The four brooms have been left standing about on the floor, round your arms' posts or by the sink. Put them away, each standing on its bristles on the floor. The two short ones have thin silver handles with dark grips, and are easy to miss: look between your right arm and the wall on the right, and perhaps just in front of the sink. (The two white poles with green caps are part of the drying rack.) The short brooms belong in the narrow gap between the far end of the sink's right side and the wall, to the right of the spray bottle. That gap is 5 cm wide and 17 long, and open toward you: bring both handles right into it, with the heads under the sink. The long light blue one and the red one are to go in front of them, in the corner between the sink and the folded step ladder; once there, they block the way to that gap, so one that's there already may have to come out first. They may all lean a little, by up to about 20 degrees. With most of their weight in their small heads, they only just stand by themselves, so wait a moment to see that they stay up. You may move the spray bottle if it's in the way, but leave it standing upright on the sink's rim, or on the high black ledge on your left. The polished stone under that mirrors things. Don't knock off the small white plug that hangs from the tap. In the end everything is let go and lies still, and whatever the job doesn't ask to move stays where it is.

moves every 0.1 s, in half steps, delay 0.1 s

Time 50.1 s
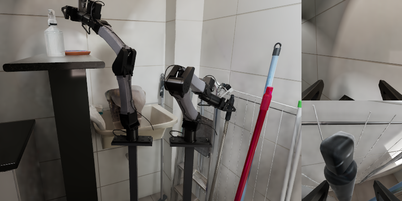C515 R616585517589545504512486402071 L388450550424463553557501582091

R517480526511494490493
R512482521511496492493
R510484516510498494500
R508484515510498494500
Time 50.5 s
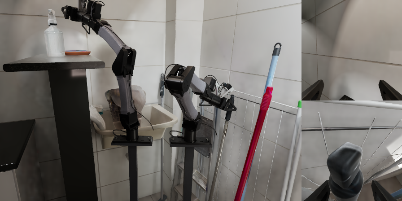C515 R618585518590544507514487402065 L388450550424463553557501582091

R508486515510498494500
R507486512509498495500
R505490509506498496492
R503494504504500497492
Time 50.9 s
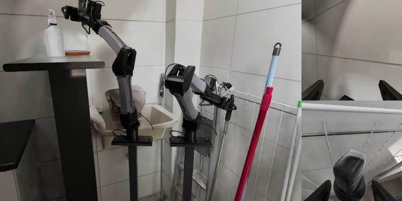C515 R619584520590542509514490402063 L388450550424463553557501582091

R502496501501500498488
R500500500500500500492
R501502498499500502460
R501502498499500502460
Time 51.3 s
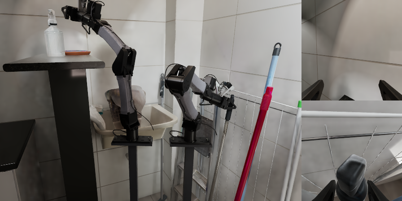C515 R619583520591541510515492401042 L388450550424463553557501582091

R500502500499500502467
R499502502499500502473
R499502502499500502473
R499502502499500502473
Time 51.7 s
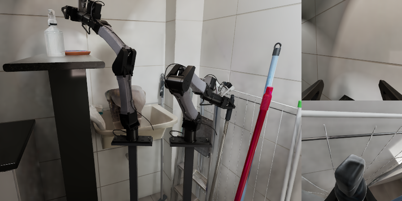C515 R619583520591541510514491401028 L388450550424463553557501582091

R493500497
R488498492500500500490
R472494480503500499490
R458490467504502497490
R447488457504502495490
R444488454504504495490
R444488449505506494490
